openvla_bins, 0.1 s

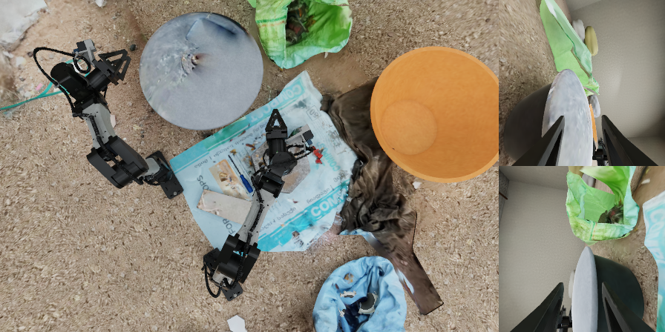R 87 -164 889, -2 -99 15, 14 14 98, 52. L -401 -354 884, 69 -71 15, 22 1 -98, 51. Camera 1121, 0 -12 -99

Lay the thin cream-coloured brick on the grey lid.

135 134 126 126 129 132 140 135 133 124 132 123 132 140
